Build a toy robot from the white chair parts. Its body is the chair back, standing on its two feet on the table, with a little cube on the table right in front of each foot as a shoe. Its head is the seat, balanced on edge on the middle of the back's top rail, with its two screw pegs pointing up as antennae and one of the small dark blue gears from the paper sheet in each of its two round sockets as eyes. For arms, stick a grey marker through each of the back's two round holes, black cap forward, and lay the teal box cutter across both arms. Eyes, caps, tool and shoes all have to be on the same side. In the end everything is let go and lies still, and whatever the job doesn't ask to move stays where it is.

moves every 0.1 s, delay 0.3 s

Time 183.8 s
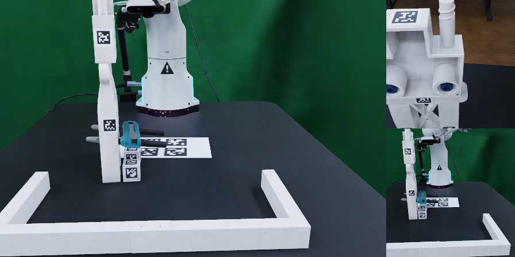C518 R484496420411544485483500599079e471401504

R499497503
R498497501
R498498500
R498499499
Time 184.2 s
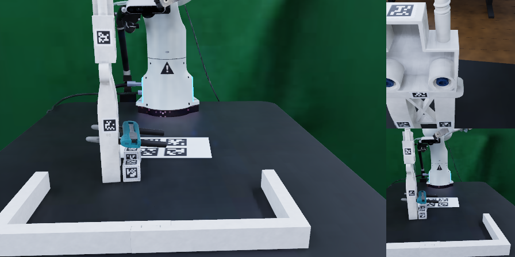C518 R484496421413547484481499598079e469401505

R498499498
R499499497
R499499497
R500500497
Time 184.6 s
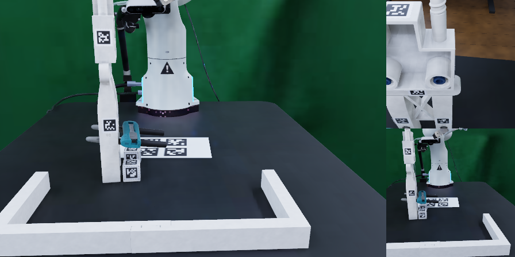C518 R484495422414548484481499598079e466401506

R500500497
R500500497
R500500497
R500500497
R500500498
R500501498
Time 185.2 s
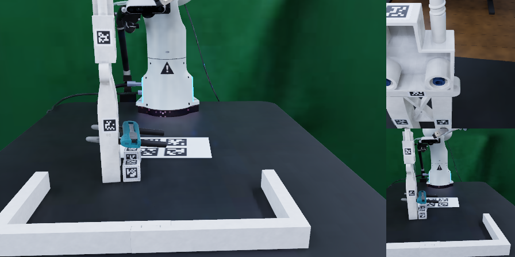C518 R484495422414548484481500598079e466401506

hold
hold
hold
hold
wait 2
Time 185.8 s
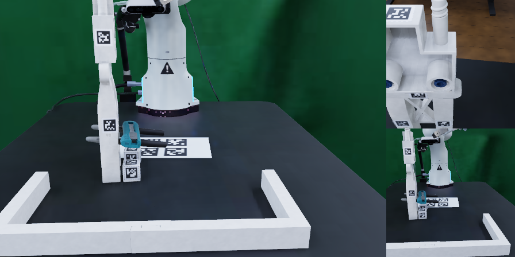C518 R484495422413547483481499598079e467401506

hold
hold
hold
hold
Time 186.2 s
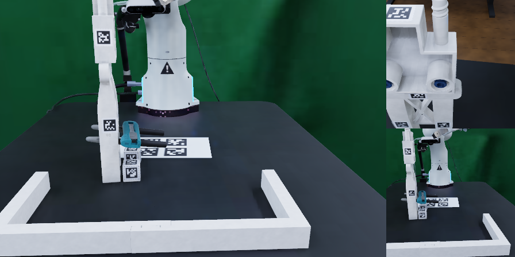C518 R484495421413546484481499598079e467401506

hold
hold
hold
hold
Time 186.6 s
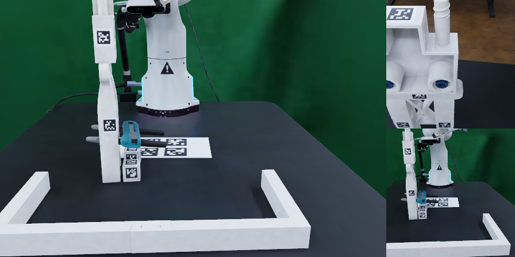C518 R484495421413546483481499598079e468401506

hold
hold
hold
hold
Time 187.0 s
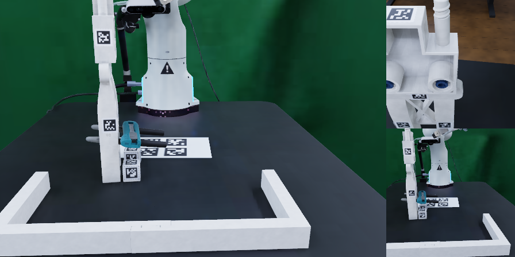C518 R484495421413546483481499598079e468401506

hold
hold
hold
hold
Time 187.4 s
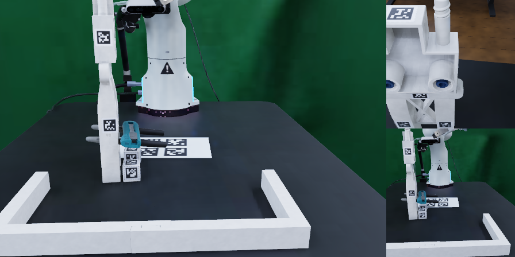C518 R484495421413546483481500598079e468401506

done
